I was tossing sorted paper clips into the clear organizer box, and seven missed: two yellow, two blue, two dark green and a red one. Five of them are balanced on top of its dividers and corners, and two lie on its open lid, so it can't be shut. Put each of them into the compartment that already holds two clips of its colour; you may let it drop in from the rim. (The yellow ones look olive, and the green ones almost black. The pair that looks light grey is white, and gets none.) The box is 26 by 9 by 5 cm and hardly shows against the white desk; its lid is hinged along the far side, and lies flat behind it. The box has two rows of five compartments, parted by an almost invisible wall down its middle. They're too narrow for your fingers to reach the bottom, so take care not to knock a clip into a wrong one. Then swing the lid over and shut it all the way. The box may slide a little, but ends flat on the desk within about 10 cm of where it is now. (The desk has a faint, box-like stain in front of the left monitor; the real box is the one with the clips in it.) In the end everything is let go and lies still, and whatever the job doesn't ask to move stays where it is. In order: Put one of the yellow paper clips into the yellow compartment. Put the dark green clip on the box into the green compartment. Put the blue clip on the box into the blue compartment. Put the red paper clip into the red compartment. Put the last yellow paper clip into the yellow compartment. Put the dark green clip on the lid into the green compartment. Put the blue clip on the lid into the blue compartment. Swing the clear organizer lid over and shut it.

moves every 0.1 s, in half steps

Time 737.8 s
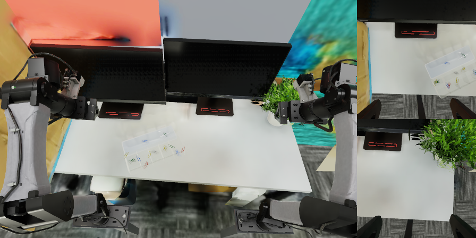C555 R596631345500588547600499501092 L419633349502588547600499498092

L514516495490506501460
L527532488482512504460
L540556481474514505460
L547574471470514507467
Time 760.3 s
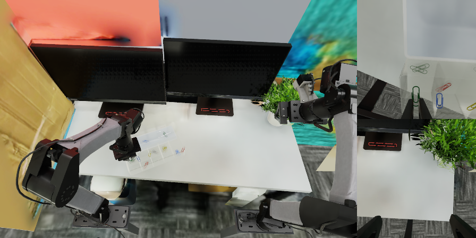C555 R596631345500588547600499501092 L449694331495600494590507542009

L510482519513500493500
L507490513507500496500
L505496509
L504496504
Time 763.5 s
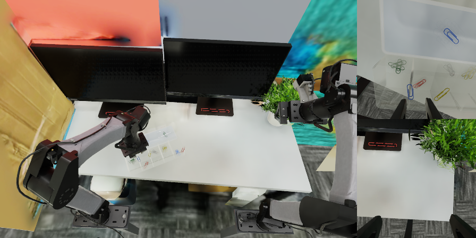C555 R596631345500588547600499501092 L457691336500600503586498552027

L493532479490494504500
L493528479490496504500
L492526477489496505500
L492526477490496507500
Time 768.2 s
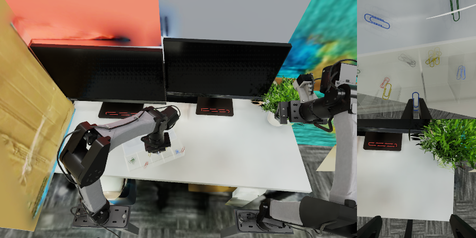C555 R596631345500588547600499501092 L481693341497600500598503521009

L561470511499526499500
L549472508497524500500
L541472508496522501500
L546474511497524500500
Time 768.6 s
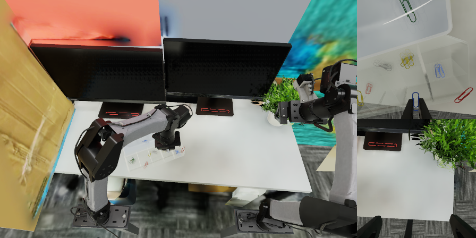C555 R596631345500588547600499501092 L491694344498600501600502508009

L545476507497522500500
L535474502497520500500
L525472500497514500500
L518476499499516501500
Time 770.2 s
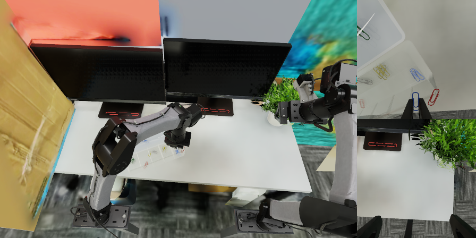C555 R596631345500588547600499501092 L500694346498600501599502483009

L497494494
L497498494
hold
hold
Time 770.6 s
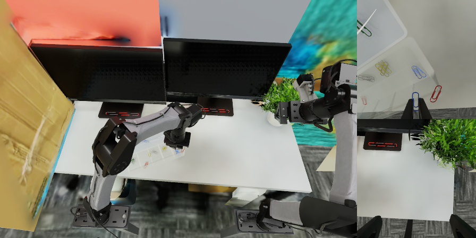C555 R596631345500588547600499501092 L499694345497600500598503483009

L504498501
hold
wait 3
L500500500501500499512
L501500501501500499512
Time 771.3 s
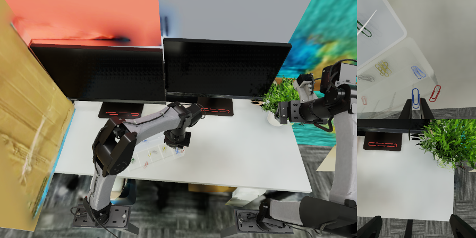C555 R596631345500588547600499501092 L500694345497600500599503483016

L500500500501500499507
hold
hold
hold
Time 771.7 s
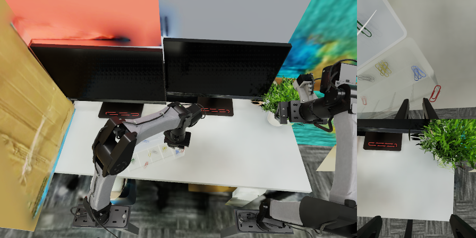C555 R596631345500588547600499501092 L500694345497600500598503483020

L503482500501508499500
L506466500501518499500
L521470499501522499500
L531476498500522497500
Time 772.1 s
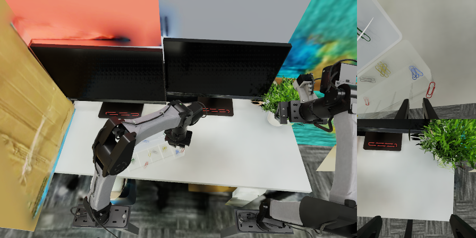C555 R596631345500588547600499501092 L502691346499600502597501477020

L531492492499520501500
L523508489496516504500
L510516490493510507500
L502518493494508506500
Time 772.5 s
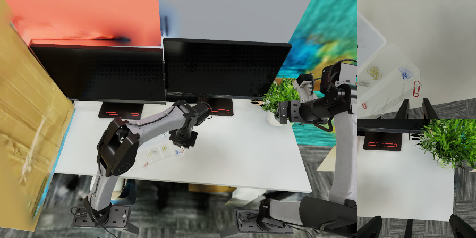C555 R596631345500588547600499501092 L506690346500600503595501469020

L497518497496510504500
L497520497497512503500
L499526496497514503500
L497530497497512503500
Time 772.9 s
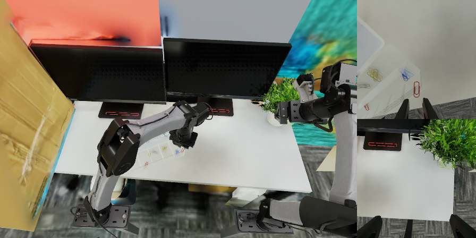C555 R596631345500588547600499501092 L506691346500600502594501465020

L497530497497510503500
L500526497497506503500
L501522499
L501522499
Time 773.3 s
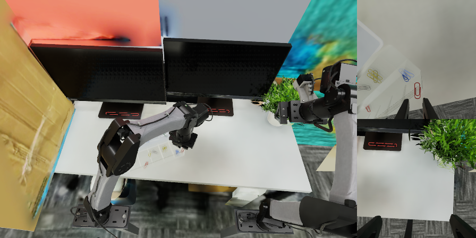C555 R596631345500588547600499501092 L506692345499600502593501462020

L501522499
L501520499
L501518499
L499512499
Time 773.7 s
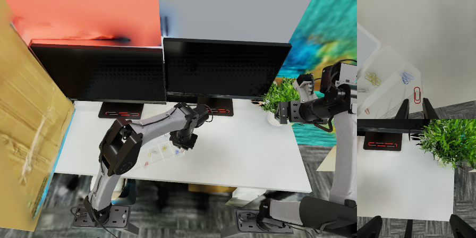C555 R596631345500588547600499501092 L506694346498600501592502462020

L499506499
hold
hold
hold
L499506499
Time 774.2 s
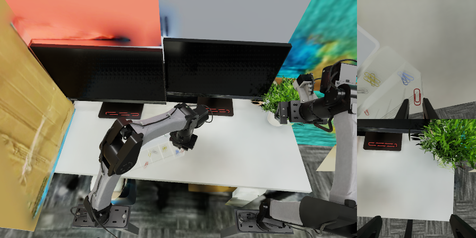C555 R596631345500588547600499501092 L506695345498600501592502461020

L499510499
L500512497
L503510500
L503510500
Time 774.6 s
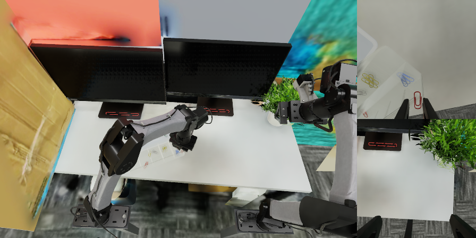C555 R596631345500588547600499501092 L506696345498600501592502461020

L501508501
L500506500
L500506500
L500506500
L499506499
L500506500
L499506499
L499506499
L497506500
L499506499
L499506499
L499506499
L499506499
L499506499499500501488
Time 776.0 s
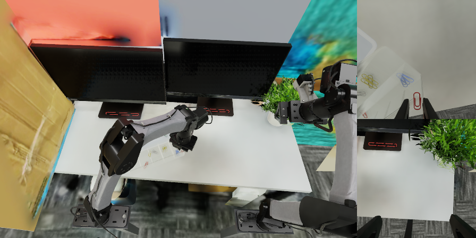C555 R596631345500588547600499501092 L506696345499600501592501461016

L499506499499500501488
L496506501500500503494
L491506503
L491506503
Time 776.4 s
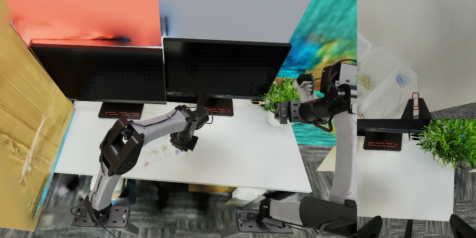C555 R596631345500588547600499501092 L507696345500600500592500461009

L491504503
L491488503
L491472503
L466460494500494503500
L441448485500488503500
L432444479500488503500
L417446477501486501500
L414446480504484499500
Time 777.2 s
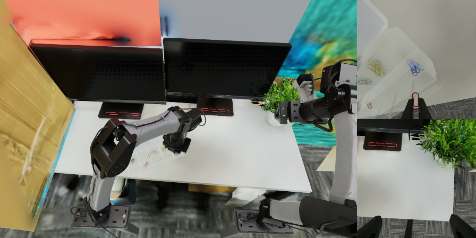C555 R596631345500588547600499501092 L499696341497600497593502463009

L410448479506482497500
L445446495510486493500
L450450500513486490500
L445456498513486490500
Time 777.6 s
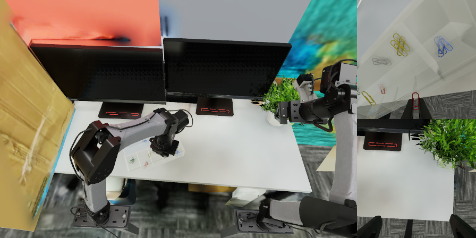C555 R596631345500588547600499501092 L485694335495600495595503470009

L424460490511484492500
L448456500513488490500
L459458503513490490500
L465464504513492490500
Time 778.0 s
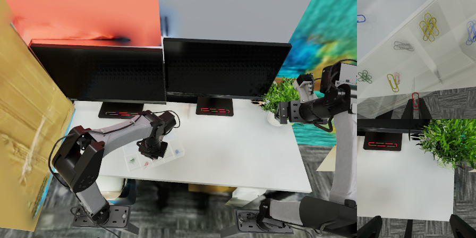C555 R596631345500588547600499501092 L475693332495600495597503476009

L456468498511492492500
L459466501513494493500
L472464505513496493500
L481466507513498493500
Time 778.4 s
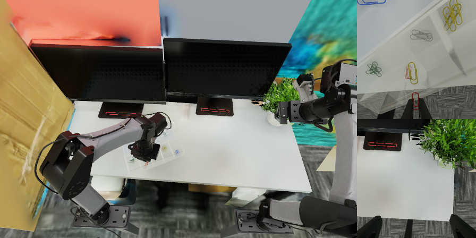C555 R596631345500588547600499501092 L468693330496600495598503480009

L484472510513496493500
L486476511513494493500
L488478511513494493500
L490478513513494493500
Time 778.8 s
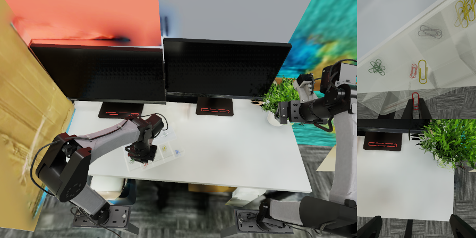C555 R596631345500588547600499501092 L465695329496600494598503482009

L490478513513492493500
L491474514513492493500
L495472515513494493500
L501468516513496493500
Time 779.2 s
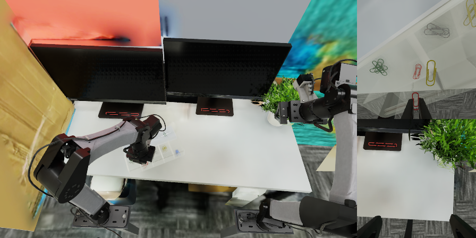C555 R596631345500588547600499501092 L464696328496600494599503484009

L501468516513496493500
L503468514511496495500
L503468514511496495500
L501472513510496496500
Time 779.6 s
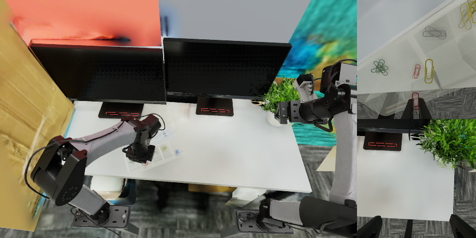C555 R596631345500588547600499501092 L464694329498600497599502484009

L500478511509496497500
L500486508
L500490506
L501494504
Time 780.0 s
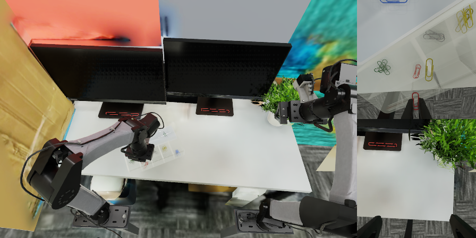C555 R596631345500588547600499501092 L464693330499600500599501486009

L501494504
L501496501
hold
hold
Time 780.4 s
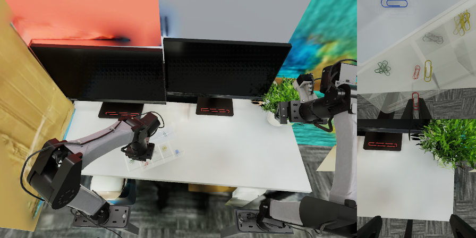C555 R596631345500588547600499501092 L464692331499600501599501486009

hold
L500500497497502500519
L500500497497502500519
L500500497497502500511
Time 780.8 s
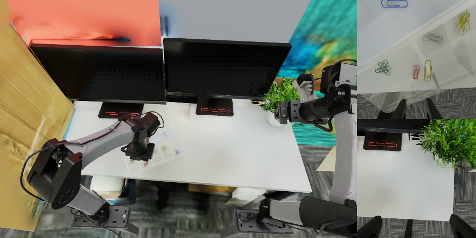C555 R596631345500588547600499501092 L464692331499600501599501486027

hold
hold
hold
L506486506
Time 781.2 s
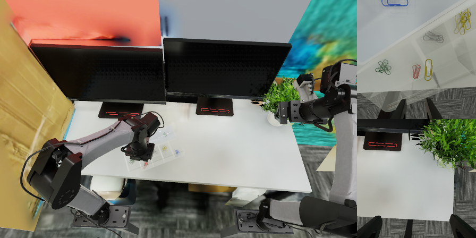C555 R596631345500588547600499501092 L464692331499600500599501486027

L511472512
L519482523
L519504523
L515526516491500505500
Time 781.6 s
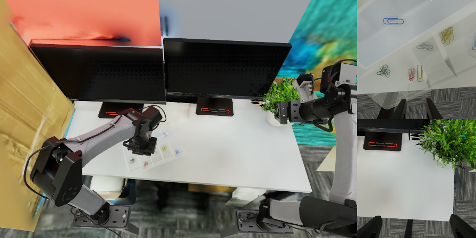C555 R596631345500588547600499501092 L467688335500600502599500486027

L514530512491500505500
L514522512
L511520509
L508524506
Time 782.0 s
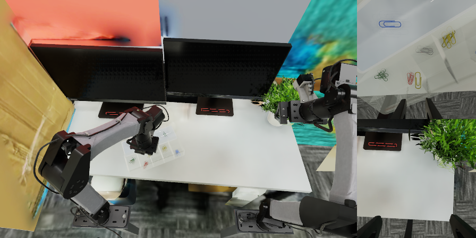C555 R596631345500588547600499501092 L468690336498600500599502486027

L507530502
L508534503
L507536504
L506536503
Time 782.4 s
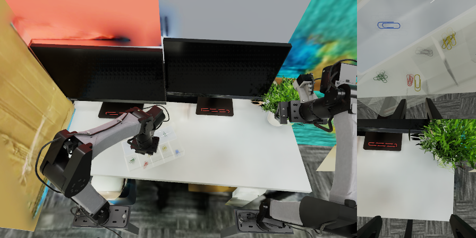C555 R596631345500588547600499501092 L468690337498600500599502486027

L506532500
L503532497
L501530496
L501530496
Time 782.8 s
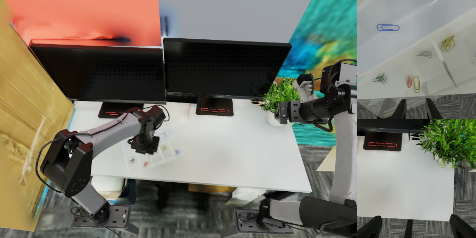C555 R596631345500588547600499501092 L469691337499600501599501486027

L501530496
L501526496
L503514500
L504506501
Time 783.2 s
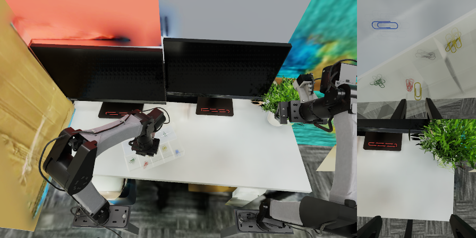C555 R596631345500588547600499501092 L468694337498600499599502486027

hold
hold
hold
L499500496
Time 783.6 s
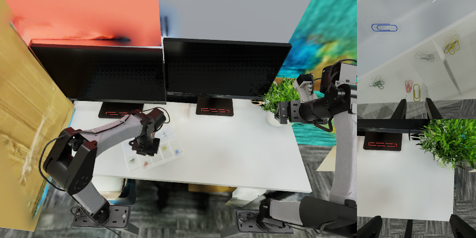C555 R596631345500588547600499501092 L469694337498600500599502487027

L499500496
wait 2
L500506497
L501512496
L503514497
L504514501
L504510504
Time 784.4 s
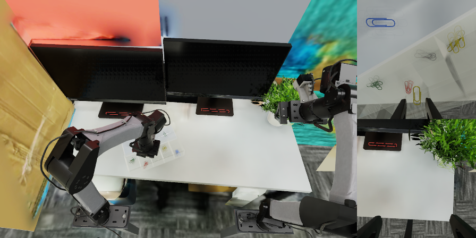C555 R596631345500588547600499501092 L469697336497600498599502486027

L504506504
L504504504
L504504504
L503504503
L503504503
L503504503
L501504501
L503504503
L501504501
L501504501
L501504501
L501504501
L501504501
L501504501501500499481
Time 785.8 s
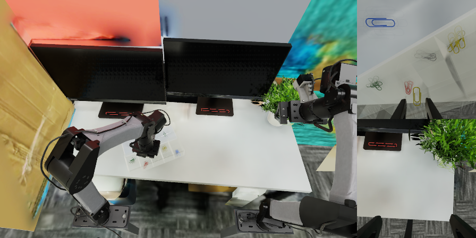C555 R596631345500588547600499501092 L469697336498600499599502487022

L501504501501500499481
L500500500500500500491
L497498500
L496498499
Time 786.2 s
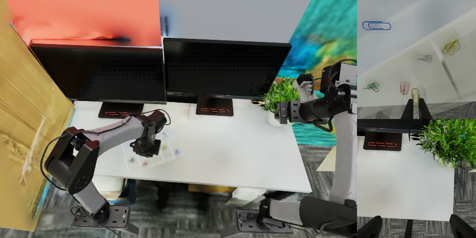C555 R596631345500588547600499501092 L470697337499600500599501487009

L496498499
L496482499
L496466499
L518452513499486501500
L541438528499470501500
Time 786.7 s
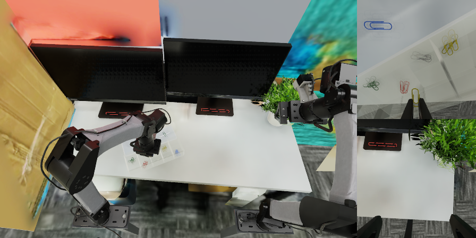C555 R596631345500588547600499501092 L471695338499600500599501490009

L543440531499470501500
L542460526497468503500
L528478515493468507500
L529484516493470507500
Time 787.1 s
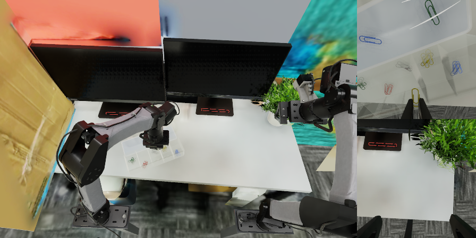C555 R596631345500588547600499501092 L480692344500600501600500504009

L527482516496474504500
L521478513497478503500
L511476509497484503500
L508480506496482504500
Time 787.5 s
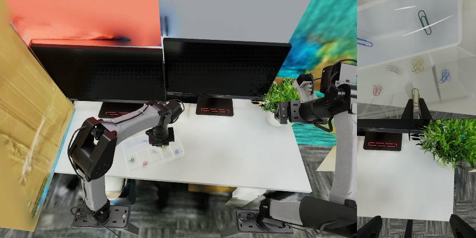C555 R596631345500588547600499501092 L484692347500600501599500514009

L506486503496482504500
L506490503496480504500
L506492503497478503500
L508490506499478501500
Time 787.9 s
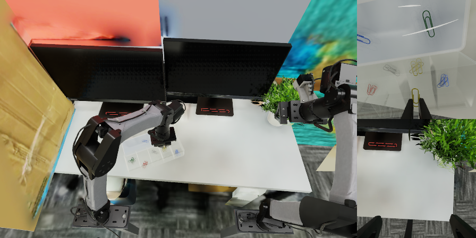C555 R596631345500588547600499501092 L485694347498600499597502523009

L507486507499482501500
L508482509500488500500
L505480509501492499500
L504478507
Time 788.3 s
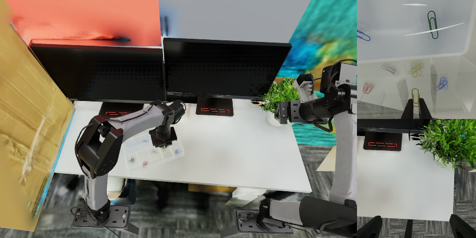C555 R596631345500588547600499501092 L485695347498600498596503529009

L503478506
L504478507
L501480504
L499486499
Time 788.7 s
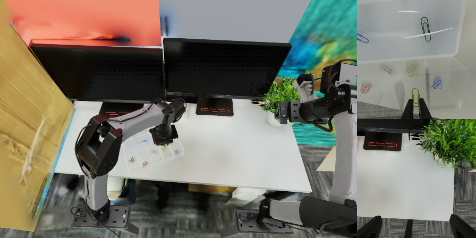C555 R596631345500588547600499501092 L486693349499600500595501530009

L493494493
L493496493
L496496496
hold
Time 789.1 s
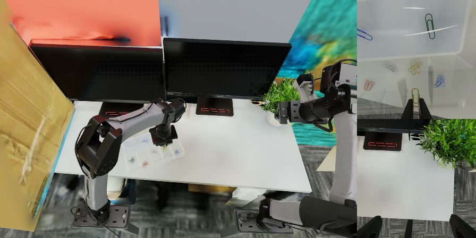C555 R596631345500588547600499501092 L486692347498600498595503530009

hold
L501496501
L503496503
L501496501
L501498501
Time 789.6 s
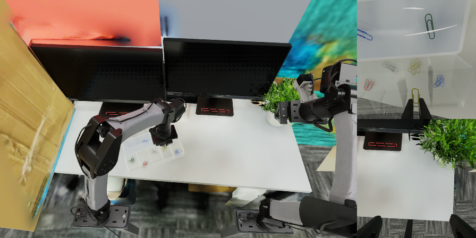C555 R596631345500588547600499501092 L486692347498600499595503530009

hold
hold
L500498500500502500518
L500498500500502500518
L500498500500500500510
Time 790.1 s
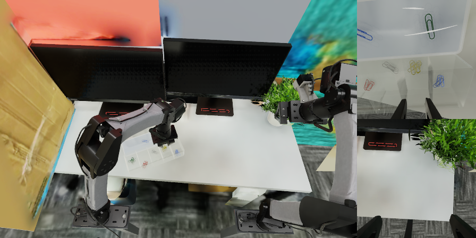C555 R596631345500588547600499501092 L486692347498600499595503530026

hold
hold
hold
L500496517500486500500
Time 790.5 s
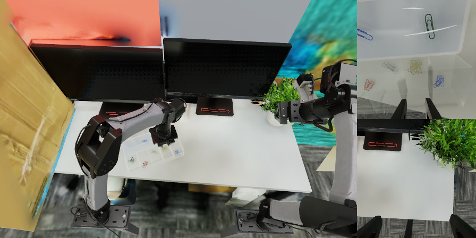C555 R596631345500588547600499501092 L486692348498600499595502530026

L499492534501472501500
L500496561501460501500
L491512578497454503500
L485526565493462507500
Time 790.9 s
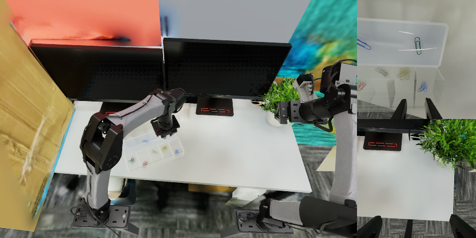C555 R596631345500588547600499501092 L488688358501600503589498546026

L482538559491462508500
L485542551491464508500
L489542549493466507500
L485554531493468507500
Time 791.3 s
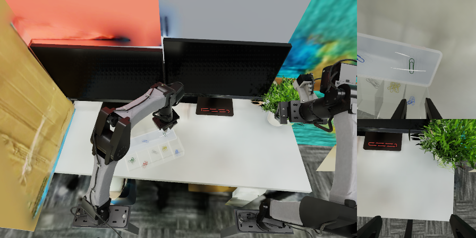C555 R596631345500588547600499501092 L487691367500600501580499560026

L486558511493470507500
L489558500494472506500
L492560500496476504500
L492564500497478506500
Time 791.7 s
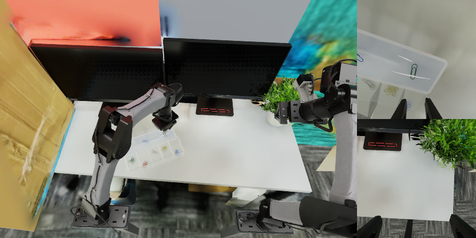C555 R596631345500588547600499501092 L486694367499600500573501569026

L494556503499484504500
L494556506499490504500
L494558506499494504500
L494562503497496506500
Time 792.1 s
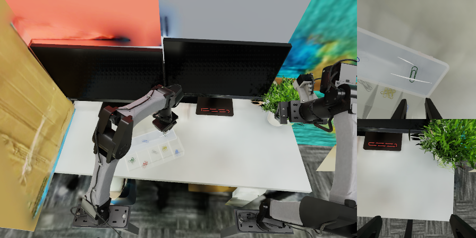C555 R596631345500588547600499501092 L486695367499600500570500572026

L493564501497496506500
L493558501497496506500
L493552501
L493546501
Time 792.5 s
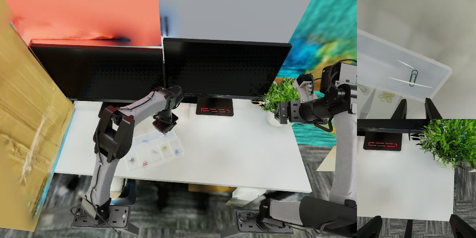C555 R596631345500588547600499501092 L486698367499600500569501572026

L493544501
L492544500
L492538500
L493524501
